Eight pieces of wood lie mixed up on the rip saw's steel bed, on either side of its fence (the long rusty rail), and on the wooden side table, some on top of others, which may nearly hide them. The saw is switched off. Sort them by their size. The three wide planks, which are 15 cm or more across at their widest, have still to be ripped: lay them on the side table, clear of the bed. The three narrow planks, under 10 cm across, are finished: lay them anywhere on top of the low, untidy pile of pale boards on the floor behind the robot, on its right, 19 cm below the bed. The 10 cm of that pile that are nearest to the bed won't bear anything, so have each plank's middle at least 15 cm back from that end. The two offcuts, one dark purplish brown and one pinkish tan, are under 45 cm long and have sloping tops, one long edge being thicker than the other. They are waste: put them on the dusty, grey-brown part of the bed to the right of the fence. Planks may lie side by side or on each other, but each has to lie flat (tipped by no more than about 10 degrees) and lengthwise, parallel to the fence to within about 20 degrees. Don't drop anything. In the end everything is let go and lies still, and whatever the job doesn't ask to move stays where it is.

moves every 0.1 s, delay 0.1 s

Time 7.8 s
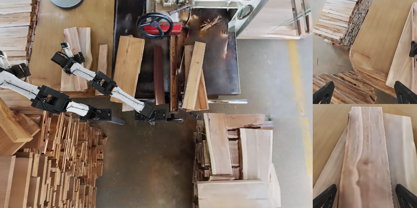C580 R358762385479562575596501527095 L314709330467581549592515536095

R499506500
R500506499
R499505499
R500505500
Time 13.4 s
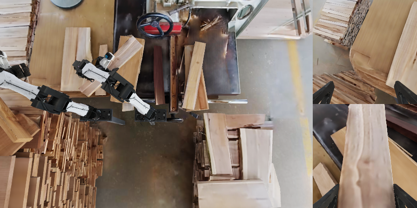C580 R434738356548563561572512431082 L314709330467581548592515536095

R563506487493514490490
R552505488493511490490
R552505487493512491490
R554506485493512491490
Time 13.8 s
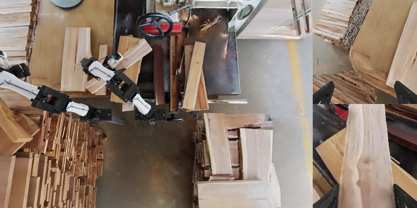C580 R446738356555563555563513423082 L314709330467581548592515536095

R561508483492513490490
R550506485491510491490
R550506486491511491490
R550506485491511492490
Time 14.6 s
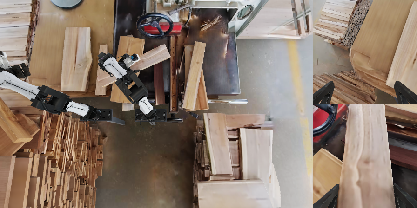C580 R471738354566562542543514411082 L314709330467581548592515536095

R555508478489513492490
R547507479489511492490
R545506478488510493490
R546506476488510493490
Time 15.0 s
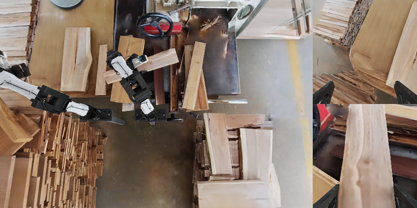C580 R482739353570562534533514406082 L314709330467581548592515536095

R553506473488513494490
R544506475487510493490
R542506474486509494490
R542507474486509494490
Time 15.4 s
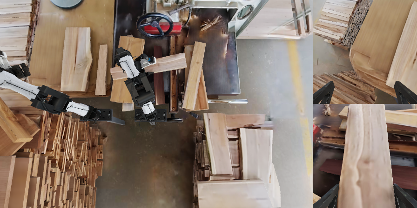C580 R494739351574563525520516403082 L314709330467581548592515536095

R550507472486512494490
R541506474486509495490
R539506474486509495490
R540506474486509496490
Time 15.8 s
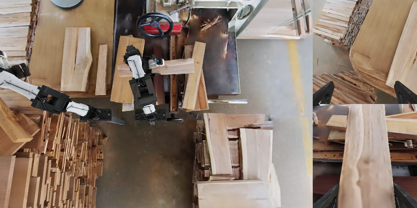C580 R506739348576563516508515401082 L314709330467581548592515536095

R547506473486511496490
R538507473485509496490
R535507473485508497490
R536507473485508497490
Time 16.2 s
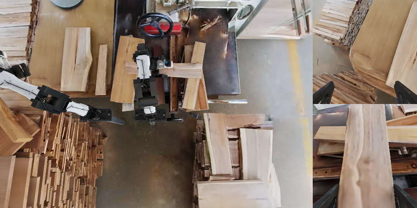C580 R518738345577563505495515401082 L314709330467581548592515536095

R544507471486511498490
R534507472486509498490
R530507469486508499490
R529507467486509499490
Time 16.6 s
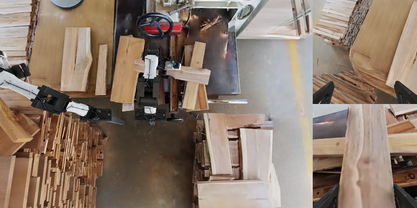C580 R529738341578563495483514402082 L314709330467581548592515536095

R536507462487512500490
R528507465487510500490
R525507463487510501490
R524507461487510501490
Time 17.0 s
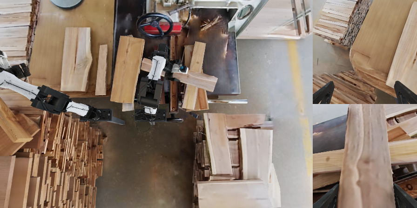C580 R539738335576563485470514405082 L314709330467581548592515536095

R529508455487513502490
R522508460487510502490
R520508461487510503490
R521508461488510503490
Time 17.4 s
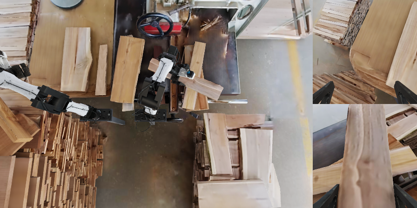C580 R548738328574563475458513410082 L314709330467581548592515536095

R526508457489513504490
R519508463489511504490
R517508465489510505490
R519508466489510505490
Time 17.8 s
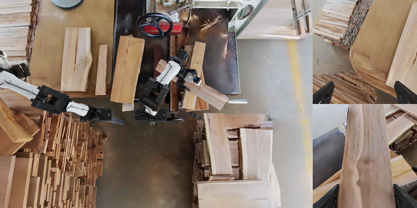C580 R556738319570562465446513417082 L314709330467581548592515536095

R526508463490513505490
R520509469490511506490
R520510472490510506490
R521511471490510507490
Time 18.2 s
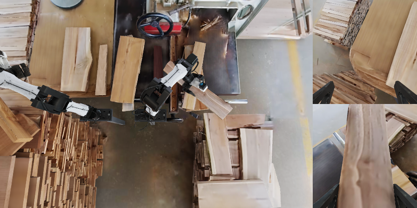C580 R564737309564562455435513425082 L314709330467581548592515536095

R527511466491513507490
R519511471491511507490
R518512472491510508490
R518512471491510508490
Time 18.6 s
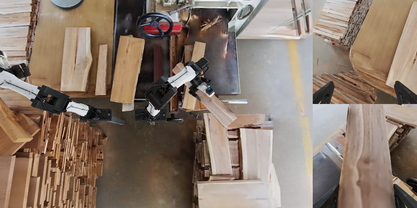C580 R573737302558562446425513435082 L314709330467581548592515536095

R524512465492513509490
R516512468492511509490
R512514467492510509490
R510516464492510510490
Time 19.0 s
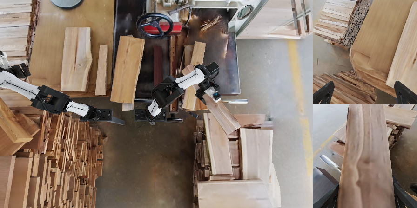C580 R581736293550562439417514445082 L314709330467581548592515536095

R514517460493511511490
R516518453493512511490
R513518452494511511490
R510520454494510510490
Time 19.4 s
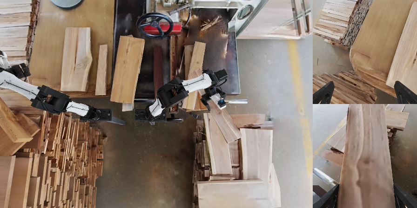C580 R588737281541561433411512457082 L314709330467581548592515536095

R505519469495506510490
R506519469496506510490
R508519466496507510490
R511520459497508509490
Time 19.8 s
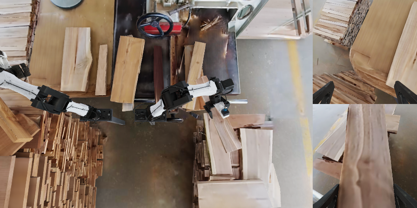C580 R591738272535561429407510463082 L314709330467581548592515536095

R506520467497507509490
R504521466497507510490
R507521466498507510490
R511522461498508510490
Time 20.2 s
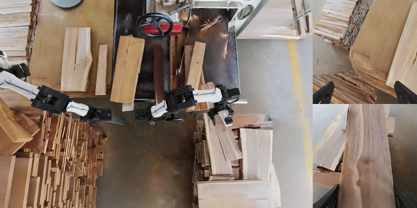C580 R595740260528561426404510473082 L314709330467581548592515536095

R505521469498506510490
R504522467499507510490
R504523467499507510490
R509523462499508510490
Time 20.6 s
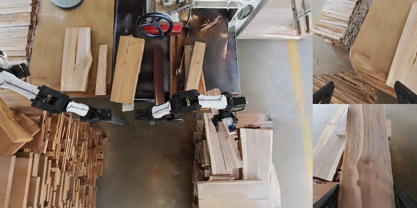C580 R600741250521561423402510481082 L314709330467581548592515536095

R504523470500506510490
R501526467500507511490
R502528467500507511490
R507531462501508511490
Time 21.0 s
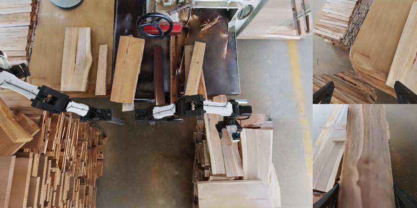C580 R603742240515560422401511489082 L314709330467581548592515536095

R502529472501506511490
R496539476501505511490
R494548482501503512490
R497555484501503511490
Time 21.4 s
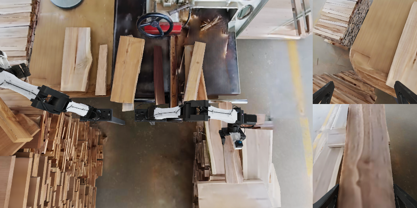C580 R607746230509560421401511497082 L314709330467581548592515536095

R500562487501502510490
R499564489501501508490
R498562489501501507490
R495548492501500506490
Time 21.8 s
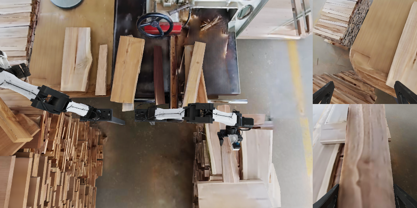C580 R609759228506561421400508498082 L314709330467581548592515536095

R493553493501500508490
R490559494502500509490
R490569493502500509490
R487561494502500510490
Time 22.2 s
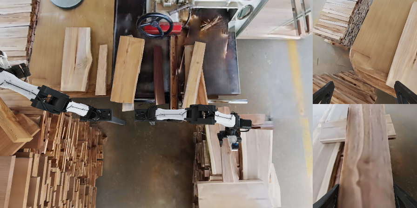C580 R611768226508560420401510498082 L314709330467581548592515536095

R487561494502500510490
R488560494502500509490
R489563494502500508490
R488557494502500508490
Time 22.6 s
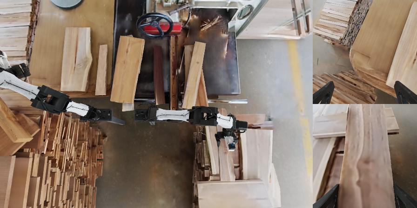C580 R612780225507560420400508498082 L314709330467581548592515536095

R489550494502500508490
R492542494502500506490
R494538495502500505490
R492537496502500506490
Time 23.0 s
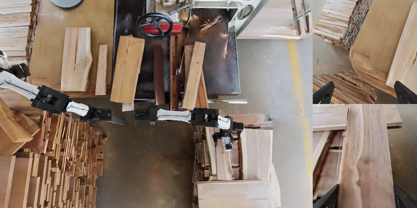C580 R612790224506560420400507498082 L314709330467581548592515536095

R489538497502500507490
R487537497502500508490
R486535497503500508490
R486531497503501508490
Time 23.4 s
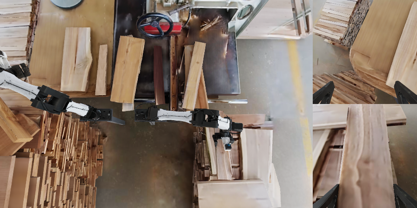C580 R613794223507560420400508498082 L314709330467581548592515536095

R486531497503501508490
R486532497502500508490
R484533498503500508490
R482532499503500509490
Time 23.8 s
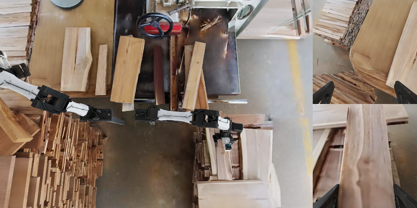C580 R614796223507560420400509498082 L314709330467581548592515536095

R482530499503500509490
R483528499503500509490
R483528499503500509490
R483528499503500509490
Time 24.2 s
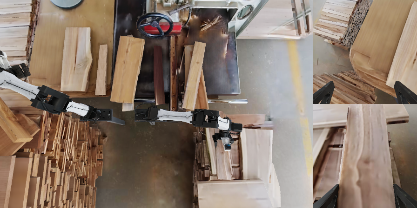C580 R614797223507560420400509498082 L314709330467581548592515536095

R484525499503500508490
R488517500502500506490
R494507501502500503490
R499499502
